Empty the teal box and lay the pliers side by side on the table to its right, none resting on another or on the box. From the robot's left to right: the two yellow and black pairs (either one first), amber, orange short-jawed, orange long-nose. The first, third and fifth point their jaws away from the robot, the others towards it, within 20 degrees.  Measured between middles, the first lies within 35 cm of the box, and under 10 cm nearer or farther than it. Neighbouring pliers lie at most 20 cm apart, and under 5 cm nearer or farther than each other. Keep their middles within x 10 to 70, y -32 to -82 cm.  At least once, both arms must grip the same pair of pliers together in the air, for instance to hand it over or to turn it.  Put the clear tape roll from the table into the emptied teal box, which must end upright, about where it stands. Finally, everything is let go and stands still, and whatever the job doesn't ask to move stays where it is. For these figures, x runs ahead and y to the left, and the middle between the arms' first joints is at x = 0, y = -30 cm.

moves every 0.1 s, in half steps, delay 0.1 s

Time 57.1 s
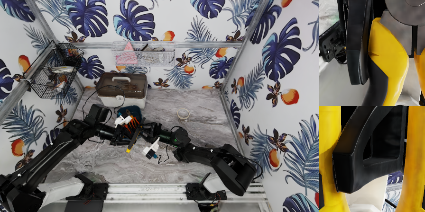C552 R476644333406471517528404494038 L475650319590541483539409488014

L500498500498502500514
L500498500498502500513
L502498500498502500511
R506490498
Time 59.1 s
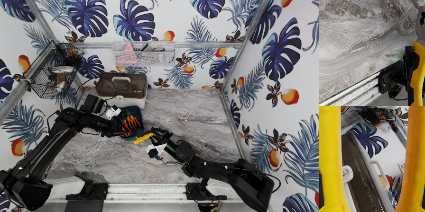C552 R491661338424490565539413531038 L463655334569572507572431499026

R532530528455536514490 L467558563502456554521
R530524528455536516490 L463558561504456552511
R526516528457536517490 L463556561504454552500
R522506526459536519490 L461554561506454554500
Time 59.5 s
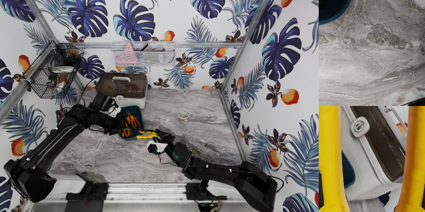C552 R496671341439508579546422543038 L461662342550585517585448511047

R520502525460536521490 L461550561506456554500
R522504522460536521490 L459548561506456554500
R522510522458536521490 L454548558506454554500
R522514520457536519490 L452550552506454556500
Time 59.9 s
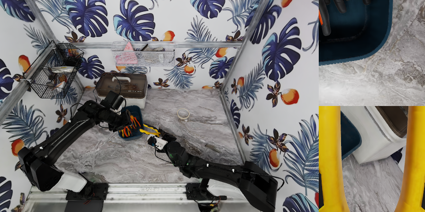C552 R499675344452521585556433548038 L460668350531592524591464522047

R520516521457536519490 L450550548506456556500
R520522521455536518490 L447548546506456558500
R522530520455536516490 L445544546506456558500
R522532520453536514490 L448536534506462552500
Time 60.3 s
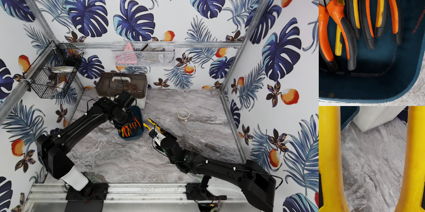C552 R502678346465537586568447550038 L458674358507596529591483537047

R526532520453538514490 L452526524505468544500
R524532520453536514490 L453516512505476536500
R521532516453536514490 L456510505504480532500
R521536512453534514490 L462508499502486526500
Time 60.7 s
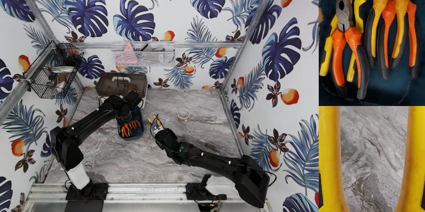C552 R506684349480555581579461547038 L457679364489595530587495548047

R519538509453534514490 L466510497502490524500
R519538509451534514490 L469508494502492520500
R519538509451534514490 L471508494500492520500
R519536507451532512490 L471510494499492518500
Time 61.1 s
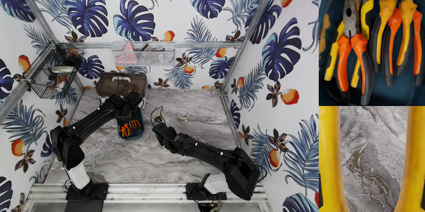C552 R509690352491572569589474538038 L455679365485594531586497551047

R518536503451532512490 L471510494499494518500
R518538501449532512490 L475508494501494516500
R518538501449532512490 L480506496501496514500
R520540498449532510490 L486508495499498510500
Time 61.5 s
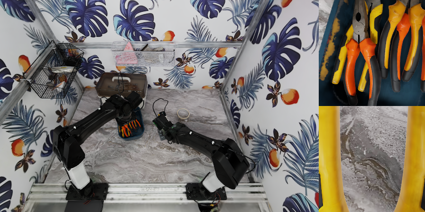C552 R512696356499586550596487524038 L453679365480593531585501553047

R520542494447532510490 L490508497498500506500
R517554491450528508490 L494508496
R515560487454524508490 L498504498
R513560483460520507490
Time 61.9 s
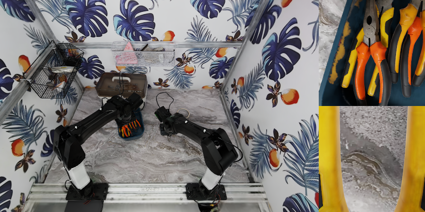C552 R515702359502595531599495509038 L452680364476592531584505553047

R509540481470512506490 L502496502
R503528486480506506490 L502496502
R499520488486504505490 L502496502
R499526490488502503490 L502496502
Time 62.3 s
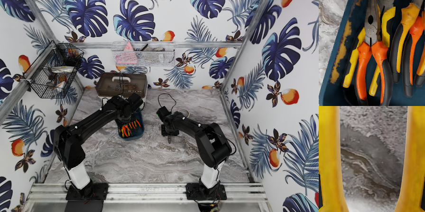C552 R517709358502598521600498502038 L451680364475592530584505553047

R501526490488502503490 L502496502
R503526488490500501490 L502496502
R505526486490500501490 L502496502
R507530483490500501490 L502496502
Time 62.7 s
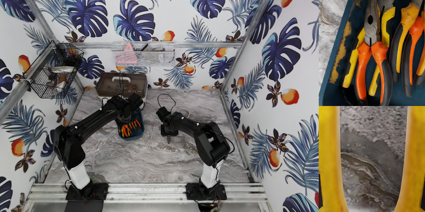C552 R516711359501598521600499502038 L451680364476592530584505553047

R509530481488500499490
R509530481488500499490
R509528481488500499490
R509524481488500499490
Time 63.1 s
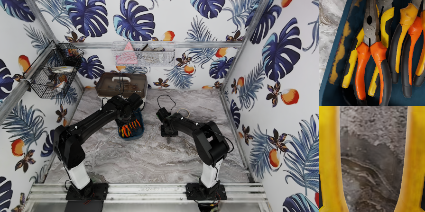C552 R516713359500598521600499502038 L452680364476592531584505553047

R509522481488500499490
R509518481488500499490
R508518479488500499490
R510518479488500499490
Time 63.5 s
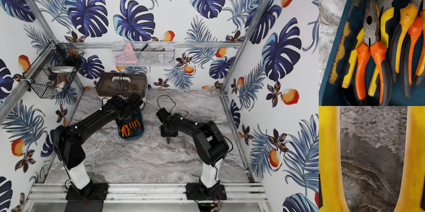C552 R515714360500598521600499502038 L452680364476592531585505553047

R510518479488500499490
R509516481488500499490
R507510485492500499490
R505504488494500498490
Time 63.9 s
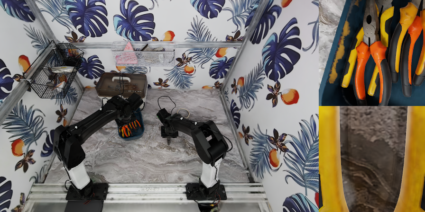C552 R516716359500598518600500501038 L452680364476592530585505553047

R503500492
R504498494
hold
hold
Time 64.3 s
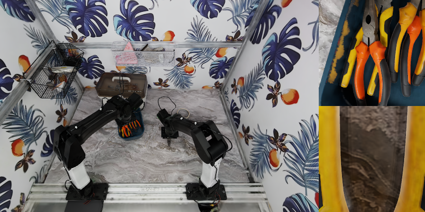C552 R517716357501599516600499501038 L452680364476592531585504553047

hold
hold
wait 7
R500502502 L498520520502502504514
R500506502 L497540542506506506514
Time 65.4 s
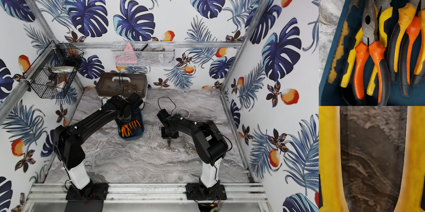C552 R517716357501599515600499501038 L452680364476592531585504553050

R498506502 L496560558509510507507
R498506502 L491578567509512511500
R498504504502500500514 L491588571509512515500
R498504506502500502512 L496586573511514515500
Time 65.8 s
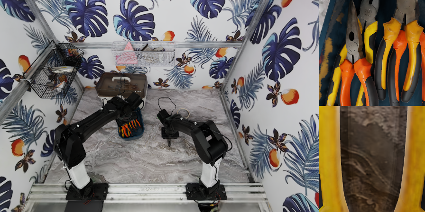C552 R517717356501599515600499501038 L452685371478591536587501549060

R498504506502500502511 L498582572513512515500
R500504502 L496580573513512513500
R502484498 L489582569511510513500
R504462496 L485586565509508511500
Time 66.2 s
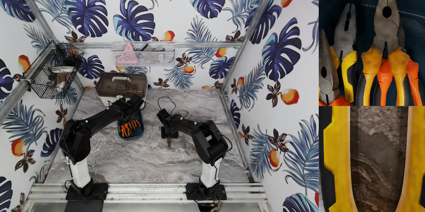C552 R516716358500599516600500501049 L453693379478588542590501544060

R502442496 L482586554505504510500
R500424500 L481584546503502508500
R502424500 L483574533500502506500
R506438494 L484564523
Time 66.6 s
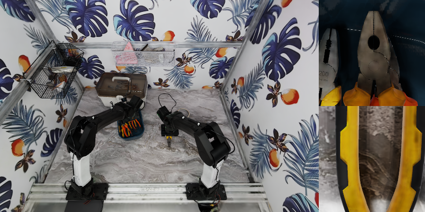C552 R516709359499598518600501501049 L452703388478586546591501541060

R509452487494500496500 L485558515
R509470485494500494500 L487550509
R507482487494500496500 L487554507494500504500
R505488492 L484558505494500504500
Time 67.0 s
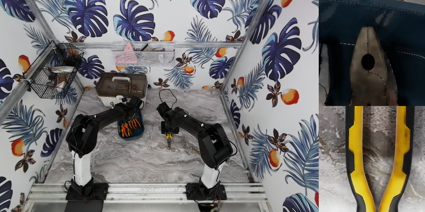C552 R516702358499598517600500501049 L452705391479585548592500540060

R504488496 L484558503492498505500
R500488498 L484558501492500505500
R500488500 L486558503492500505500
R500492500 L486554501492500505500
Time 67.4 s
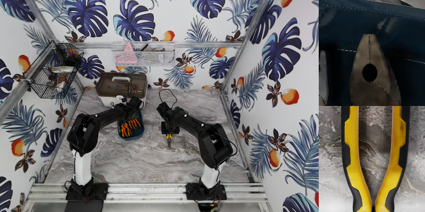C552 R516702358500599516600499501049 L451708392479585548592500540060

R500496498 L490548501494498504500
L496540502496498506500
L498538500496498504500
L496536500496498504500
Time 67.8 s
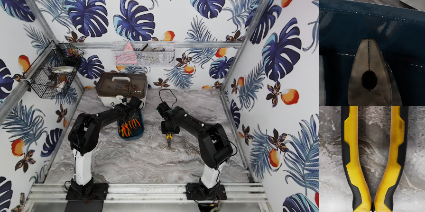C552 R517701357501599516600499501049 L450709393478585548592501540060

L494532502
L496532502
L496532500
L496532500
L496526500
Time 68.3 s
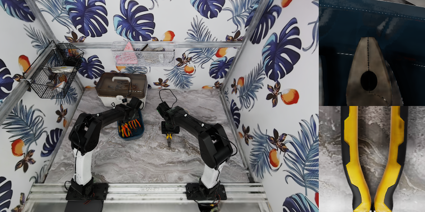C552 R517701357501599516600499501049 L450711393478585548592501540060

L496516500
L496508500
L496506498
L496506498
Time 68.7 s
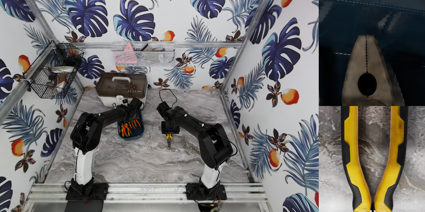C552 R517701357501599516600499501049 L450713393477585547592502540060

L498506498
L496506496
L498506496498500502460
L498506496498500502460
L498508494496500500460
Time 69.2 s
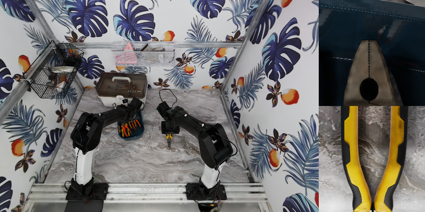C552 R517701357501599516600499501049 L450712394477584548591502541046

L497508492496500502460
L497508492496500502460
L497506492
L497506492
L498506494
L498506494
L498506496
L498506496
L498504496
L498504496
L498502496
L498496496
L498490494
L498486494
L497478492
L497472492
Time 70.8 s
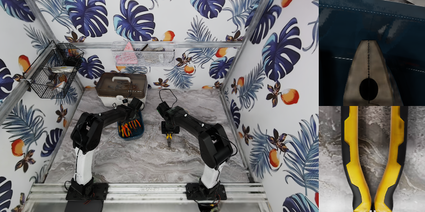C552 R517701357501599516600499501049 L450712394477584548591502541046

L495472492
L496474494
L498474494
L498474496
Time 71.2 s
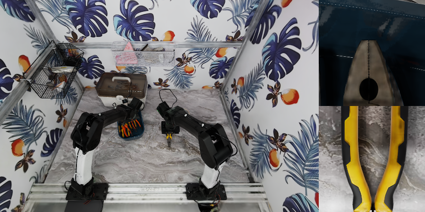C552 R517701357501599516600499501049 L450712394476585547591502542046

L498474496
L498474496
L498474496
L500476500
L500476502
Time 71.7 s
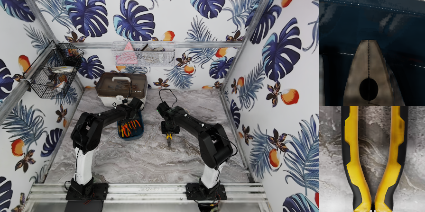C552 R517701357501599516600499501049 L450712393475585546591504542046

L500476502
L500478504
L502478506506502498490
L505480510508502495490
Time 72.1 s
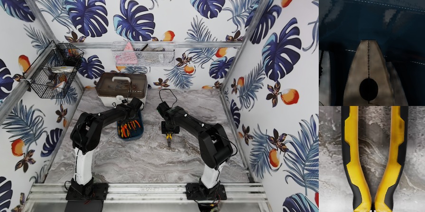C552 R517701357501599516600499501049 L449712391474586544591506542046

L507484513508502495490
L507490513508500495490
L507496513506500496490
L507498512506500496490
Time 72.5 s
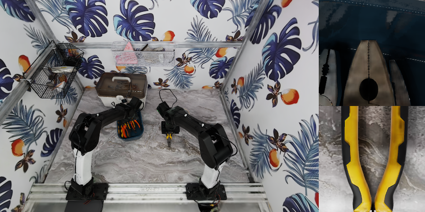C552 R517701357501599516600499501049 L449710391474586544591506541046

L507498512506500496490
L507498510506500496490
L505500508
L502500504
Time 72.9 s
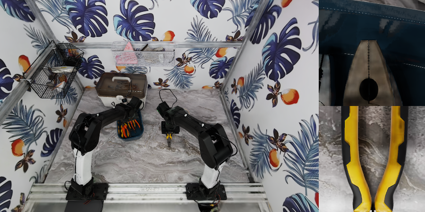C552 R517701357501599516600499501049 L449709392475585546591505540046

hold
hold
hold
hold
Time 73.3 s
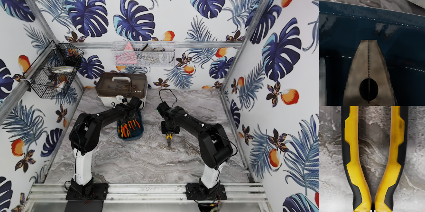C552 R517701357501599516600499501049 L450709393476585547591503540046

hold
R495484488501500514536 L501474492
R490470477502500530536 L501446488
R487458463501500542519 L501422484
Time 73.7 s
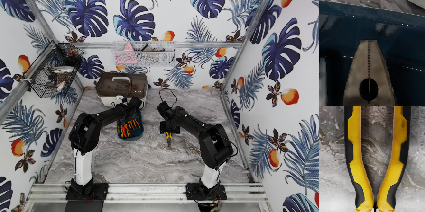C552 R516700357497599516600503501075 L450709392476585547591503540046

R485458459500500548500 L503406484500500496490
R477466460498500550500 L512406477503500488490
R475472458496498552500 L519414466504502478490
R473472458496498552500 L527432454505504465490
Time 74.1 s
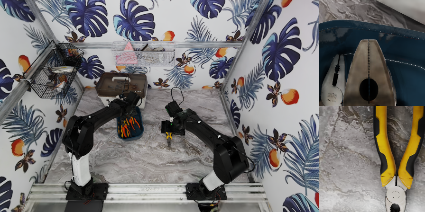C552 R515691351475595520597526500084 L449695390479585549592500540046

R471466458498498554500 L534450447507508457490
R467462460498498554500 L538468445508508453490
R467460462498498556500 L549472456510508447490
R467460464498498556500 L556468466514508443490
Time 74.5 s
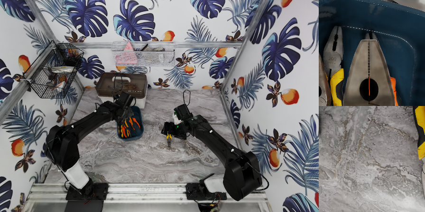C552 R513684345452585521587550499084 L451686380496585552591482538046

R467460462498496556500 L562460469517510440490
R467458462498496556500 L562454471519510438490
R467454464500496558500 L562448473519510438490
R469452466500496558500 L564446475519510436490
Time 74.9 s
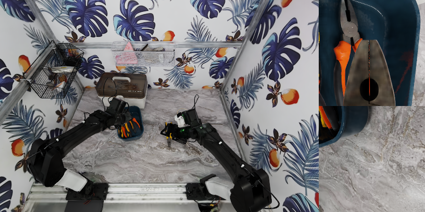C552 R511677339431569522571571498084 L454682371518581556584458534046

R469450466500496558500 L566444475521510436490
R469446466500496558500 L566442473521512436490
R471444466500496558500 L566436473521512436490
R471442468502496558500 L566430473521512434490
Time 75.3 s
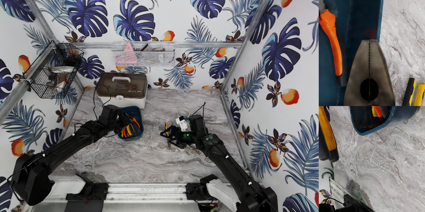C552 R508670333416549523549587498084 L459678363538570561572437529046

R474440470502496558500 L566426473523512434490
R476438470502498558500 L566424471523512432490
R478434472504498558500 L566420469523514432490
R478440476506496550500 L564416469525514432490
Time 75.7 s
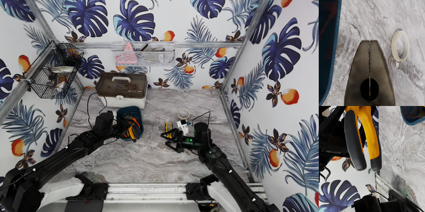C552 R506664327406525525525597497084 L464674356555554563554419522046

R483448483505496540500 L560410471525512434490
R487460491506498528500 L549416482522510446490
R492474495505498518500 L543416487522510450490
R494486496505498512500 L539420489520510452490
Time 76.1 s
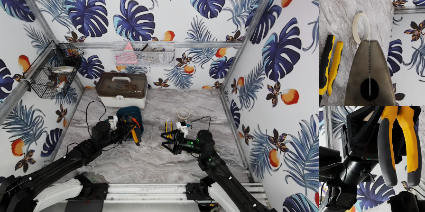C552 R503657324403507524507600498084 L469669350567537564535408516046

R496492498505500510500 L537428485521510456490
R496500496505500508500 L535432485519510460490
R496502496502498506500 L529432490517508467490
R496502500 L525432492518508469490
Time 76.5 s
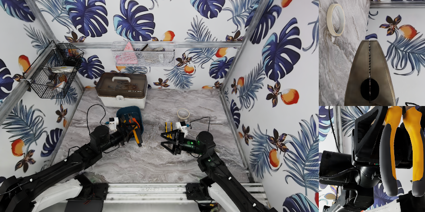C552 R503655324403503524502600498084 L472666347572526564523403513046

R498504500 L523434492518506469490
R498506500 L523440490518506469490
R498506500 L523444490516506471490
R498506500 L519442492516506473490
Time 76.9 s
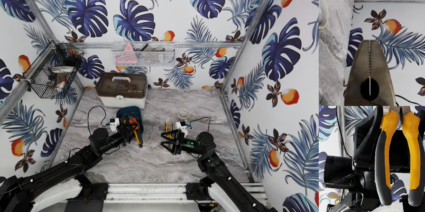C552 R503655324403501524501600499084 L473664345575518563515402510046

L516442499516504477490
L514446501514504479490
R498504500 L512452501513502483490
R498504500 L512456499513504485490
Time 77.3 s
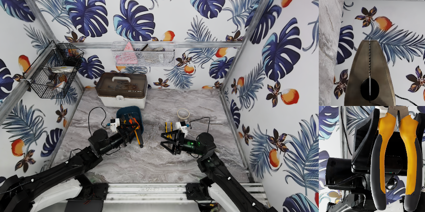C552 R503655323403500524500600501084 L474662345576514563511401509046

L512460499511504485490
L512460501511504485490
L510462501511504487490
L510470501509502489490
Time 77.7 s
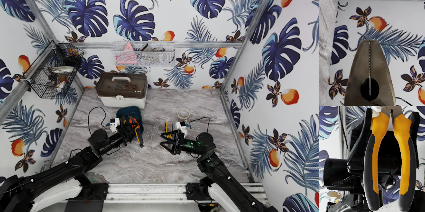C552 R503655323403500523500600500084 L475660345577511563508401507046

L508476501508502493490
L506482500506502494490
L502486502
L500490502
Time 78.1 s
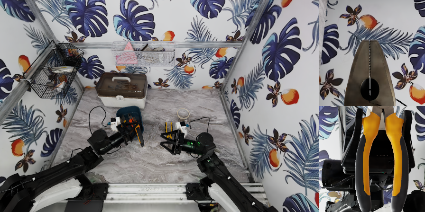C552 R503655323403500523500600500084 L476658345577506563505400504046

L500496500
hold
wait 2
R473502510
R443504518
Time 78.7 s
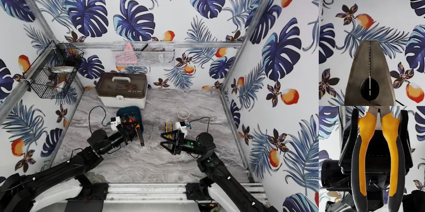C552 R502655323403500523500600500084 L476657345578505563504400503046

R422500526500498500500
R421482538504504504500
R451454536513508509500
R454444532517508513500
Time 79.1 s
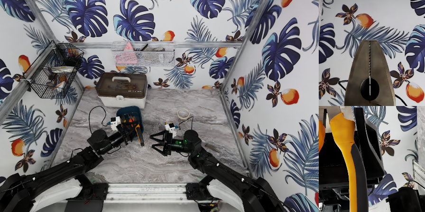C552 R490663325402509518507599491084 L476657345578505563504400503046

R456448527515508515500
R450460526511504511500
R467464521509504509500
R474458522509506511500
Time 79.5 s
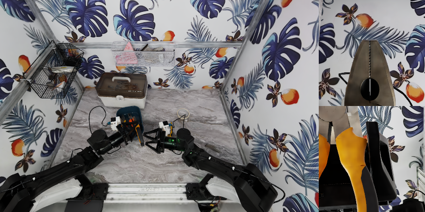C552 R483662328402507519506600494084 L476657345578505563504400503046

R473458516509504511500
R467460515509502511500 L504500498
R471460512507500510500 L507500491
R473460510507500510500 L511500489500508502490
